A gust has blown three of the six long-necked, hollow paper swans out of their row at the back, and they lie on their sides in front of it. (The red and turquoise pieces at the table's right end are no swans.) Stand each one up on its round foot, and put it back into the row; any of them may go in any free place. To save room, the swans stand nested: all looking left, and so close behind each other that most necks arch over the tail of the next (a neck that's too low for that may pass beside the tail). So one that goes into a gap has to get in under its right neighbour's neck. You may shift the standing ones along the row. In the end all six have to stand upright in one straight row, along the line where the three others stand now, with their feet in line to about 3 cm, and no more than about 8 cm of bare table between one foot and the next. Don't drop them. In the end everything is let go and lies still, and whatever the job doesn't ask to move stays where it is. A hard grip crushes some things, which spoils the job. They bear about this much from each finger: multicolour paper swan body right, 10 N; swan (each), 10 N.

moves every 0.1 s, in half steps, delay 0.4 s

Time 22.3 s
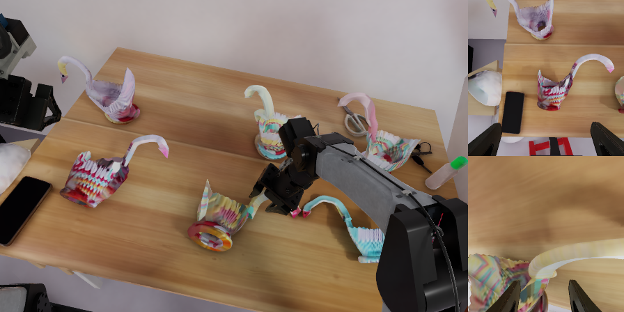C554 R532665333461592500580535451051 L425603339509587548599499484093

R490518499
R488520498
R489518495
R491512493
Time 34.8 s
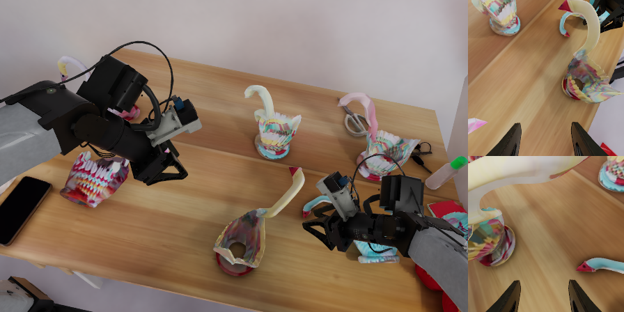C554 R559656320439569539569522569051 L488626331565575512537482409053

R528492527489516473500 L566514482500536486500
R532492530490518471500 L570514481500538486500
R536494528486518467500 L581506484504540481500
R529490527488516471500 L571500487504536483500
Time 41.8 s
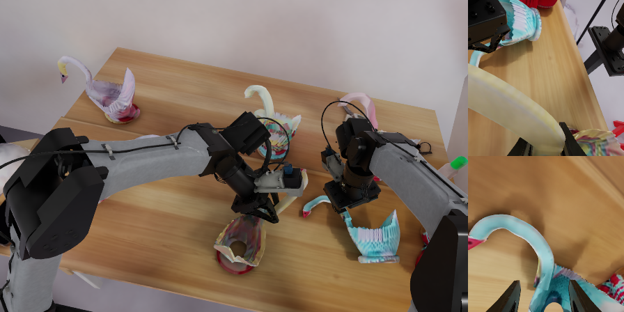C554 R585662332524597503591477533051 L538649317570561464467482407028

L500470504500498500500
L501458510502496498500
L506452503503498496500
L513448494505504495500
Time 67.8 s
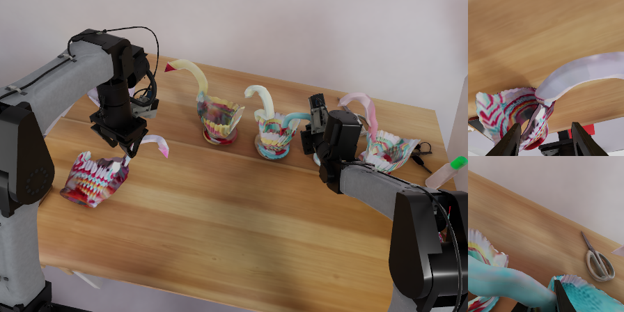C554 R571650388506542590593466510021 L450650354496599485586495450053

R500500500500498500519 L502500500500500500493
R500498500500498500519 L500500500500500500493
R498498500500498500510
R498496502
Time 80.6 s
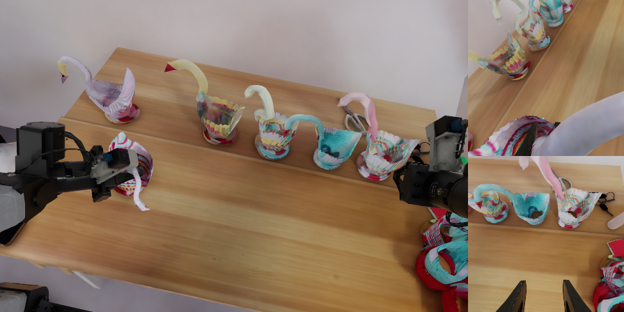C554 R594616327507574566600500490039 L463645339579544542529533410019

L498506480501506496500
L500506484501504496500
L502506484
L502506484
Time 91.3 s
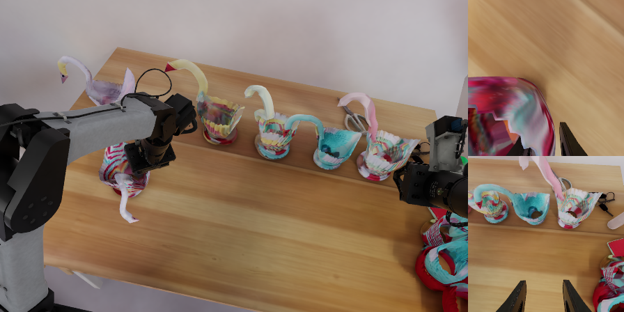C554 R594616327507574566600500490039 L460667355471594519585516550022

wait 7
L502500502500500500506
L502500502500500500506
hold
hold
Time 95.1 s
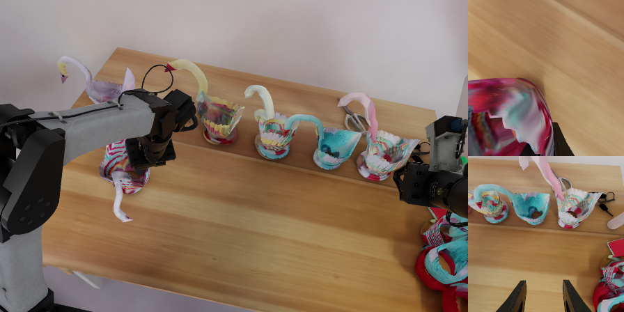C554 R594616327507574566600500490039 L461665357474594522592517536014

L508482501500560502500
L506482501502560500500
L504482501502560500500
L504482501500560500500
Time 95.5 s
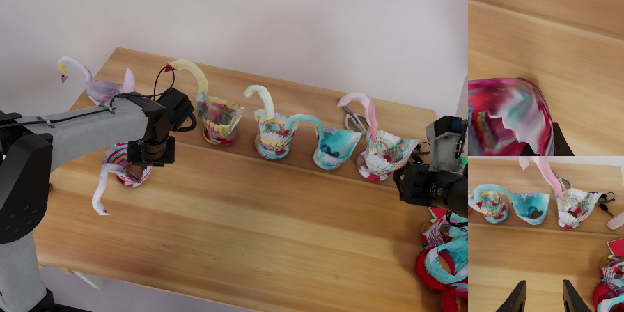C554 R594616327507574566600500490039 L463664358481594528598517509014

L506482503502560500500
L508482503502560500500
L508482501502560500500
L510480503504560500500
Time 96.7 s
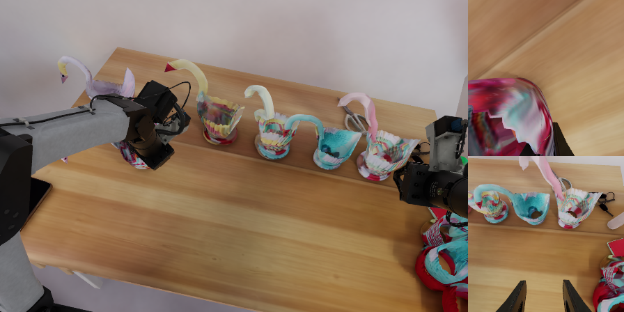C554 R594616327507574566600500490039 L467664361506595531571518432014

L518486512503538494500
L516486514503530492500
L512488513501524492500
L509490507501516494500
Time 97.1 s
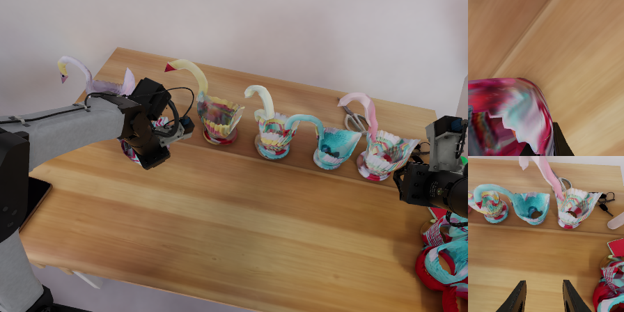C554 R594616327507574566600500490039 L468664361513595528554517418014

L509490505501510494500
L509490505501506494500
L509490505501504494500
L507490505501504494500
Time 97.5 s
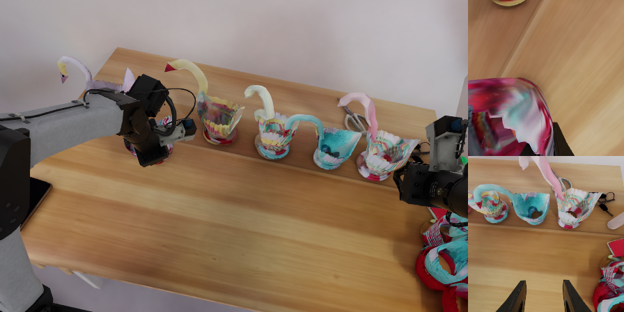C554 R594616327507574566600500490039 L469664362518595526540517410014

L505490505501502494500
L504492503
L502494504
L502496502
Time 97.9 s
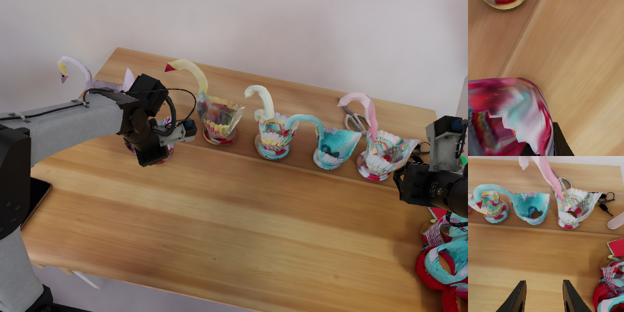C554 R594616327507574566600500490039 L470664362519595525538516409014

hold
hold
hold
L499500512502504502500
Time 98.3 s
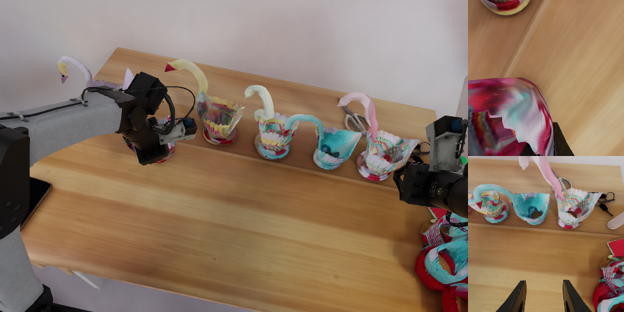C554 R594616327507574566600500490039 L470663362522594525538516409014

L499500524504508503500
L501502542507516507500
L500508552507522509500
L499510559505526509500
L499510561505528507500
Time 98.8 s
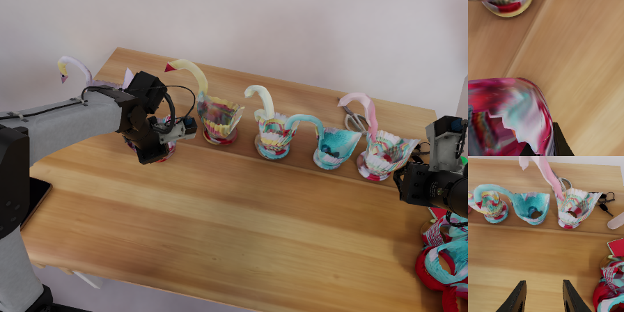C554 R594616327507574566600500490039 L470663363522594525537516409014

L501506560503528506500
L503506554500528504500
L506506548500526502500
L507506541500524500500
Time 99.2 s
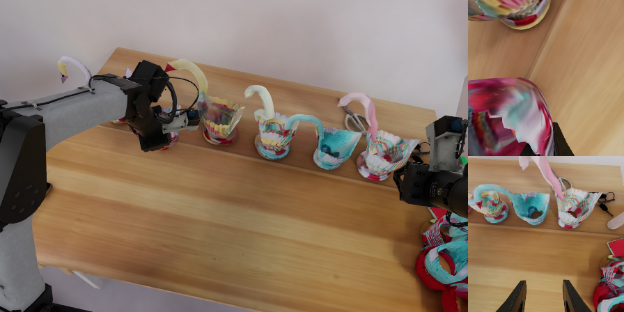C554 R594616327507574566600500490039 L471662373522594527528521406014

L506508535500520500500
L506510530500518500500
L504510518498514500500
L503516512498510500500
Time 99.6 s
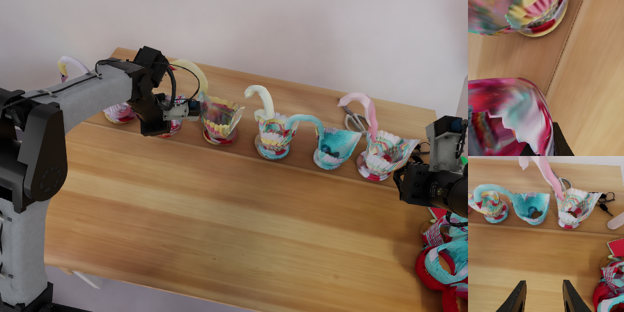C554 R594616327507574566600500490039 L471662383523594526516522404014

L505518511498508500500
L503522512498508498500
L503520508496506499500
L500522504496506500500
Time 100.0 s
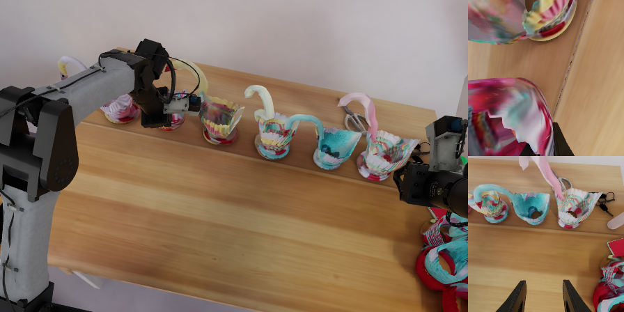C554 R594616327507574566600500490039 L471662388525594524508523403014

L502522502
L504526501
L504522500
L504518500
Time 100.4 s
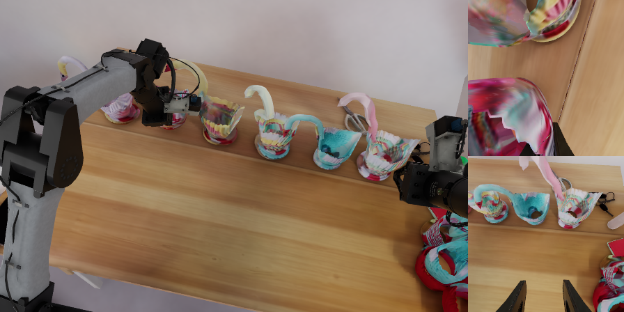C554 R594616327507574566600500490039 L471664390526594524505523403014

L504512501
L504510501
L504510501
L502508502
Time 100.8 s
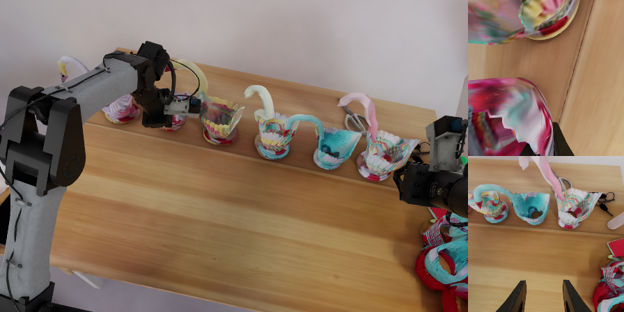C554 R594616327507574566600500490039 L471666391526594522504522403014

L502504500
hold
hold
hold
hold
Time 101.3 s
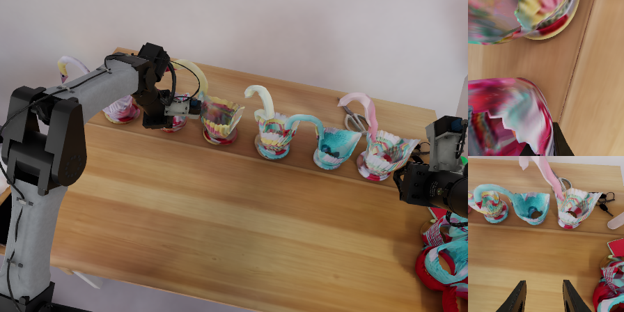C554 R594616327507574566600500490039 L471667391526594522503522402014

L500502498500500500527
L500502500500500500527
L500502496498500500513
L500502496
L500502496
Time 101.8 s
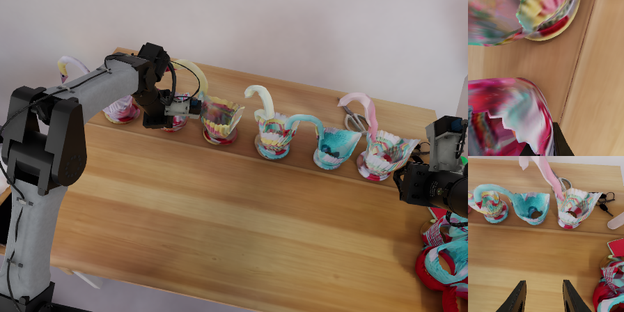C554 R594616327507574566600500490039 L472667391526594522503522403020

L500502496
L500502496
L500502496
L497490494
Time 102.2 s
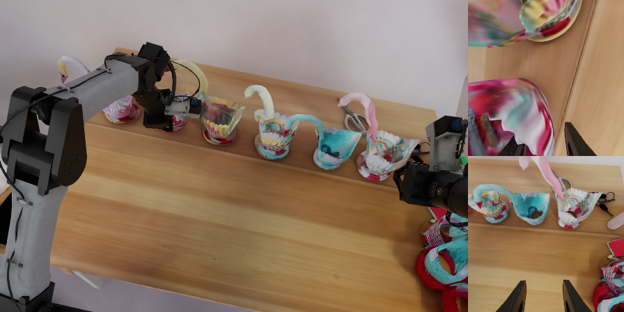C554 R594616327507574566600500490039 L472667391527594523503523403039

L495478493
L492454487502498498500
L490430485503496496500
L482404472507488493500
L475382463511482491500
L467376442510472487500
L461386426506464485500
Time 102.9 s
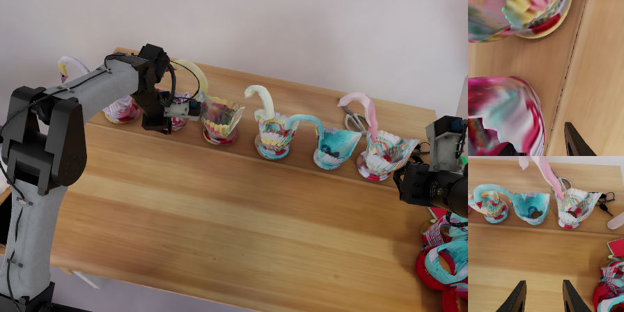C554 R594616327507574566600500490039 L471668388526595518503518402039

L457400415502456484500
L455406413502452482500
L457410415502452482500
L458412419504452481500
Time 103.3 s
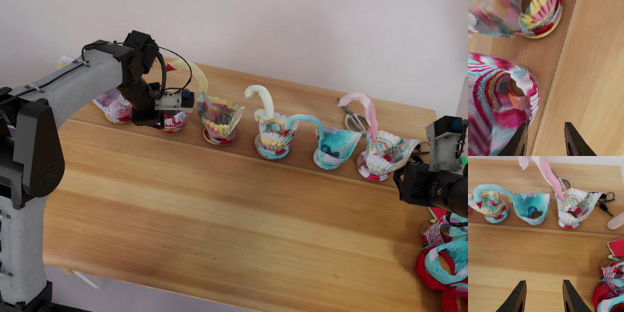C554 R594616327507574566600500490039 L468655383527594522509521403039

L462424424502456484500
L465438428498460484500
L468452439499464488500
L469460447497468490500
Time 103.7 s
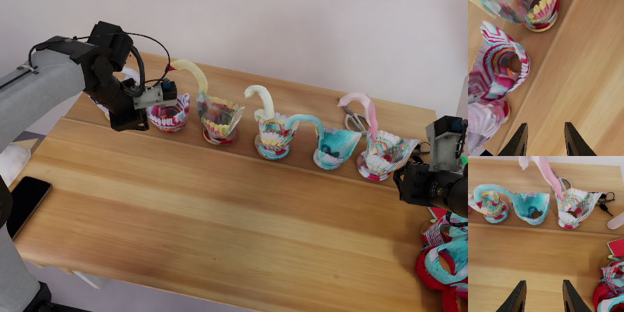C554 R594616327507574566600500490039 L460638368529591531532521408039

L475470459497474492500
L478476466499478494500
L483488478500484496500
L486496484500488498500
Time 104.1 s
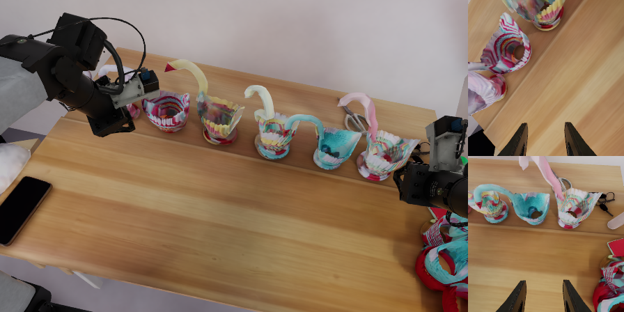C554 R594616327507574566600500490039 L456627357530588536548519415039

L488500487500492500500
L488500487500492500500
L491498489500494500500
L491496489500494500500
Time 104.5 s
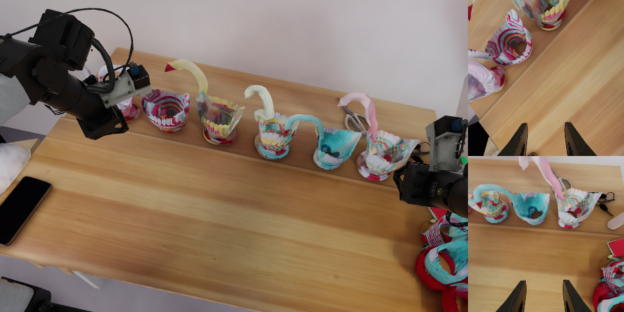C554 R594616327507574566600500490039 L454624354530588538555517418039

L491496493
L493498495
L496502499
L496504500
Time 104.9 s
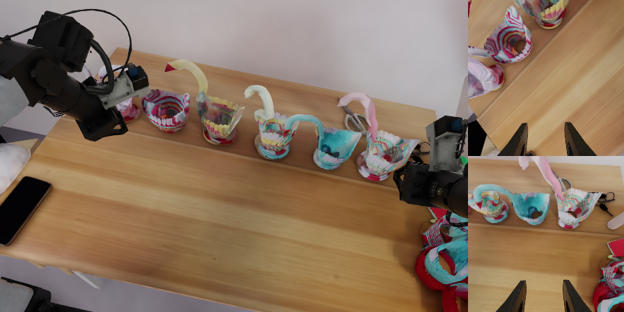C554 R594616327507574566600500490039 L454624353530588538557516419039

L498502500
hold
hold
hold
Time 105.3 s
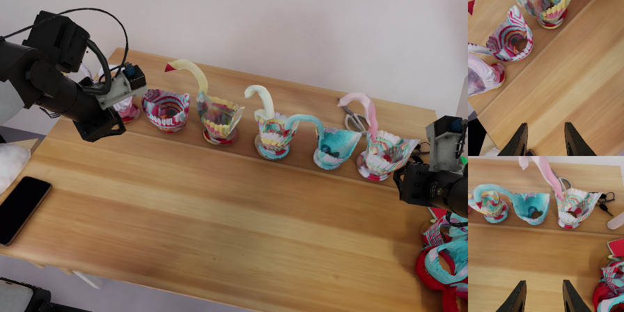C554 R594616327507574566600500490039 L453623352529587539558516420039

hold
hold
hold
hold
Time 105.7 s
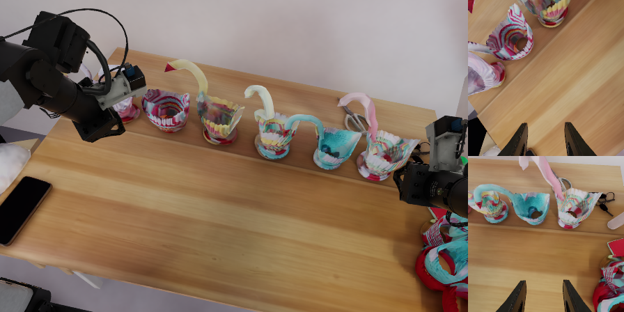C554 R594616327507574566600500490039 L453623352529588539558516420039

hold
hold
hold
hold
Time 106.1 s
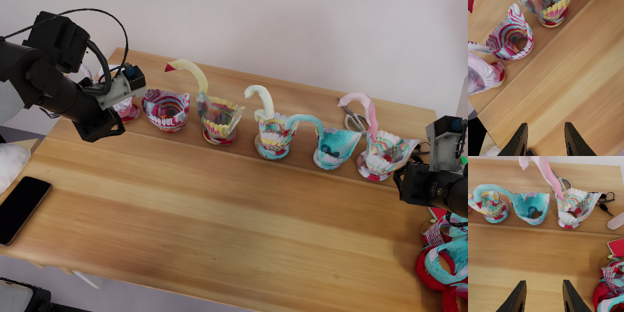C554 R594616327507574566600500490039 L453623352529588539558516420039

hold
hold
hold
hold
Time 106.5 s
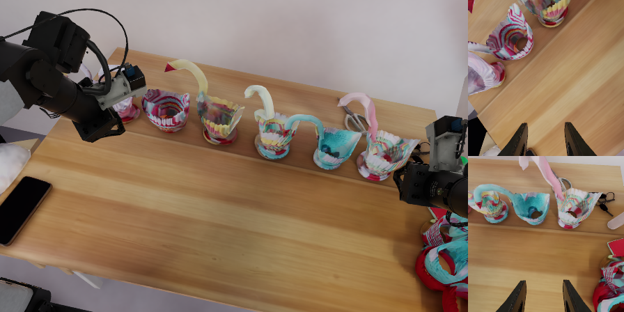C554 R594616327507574566600500490039 L453623352529588539558516420039

done
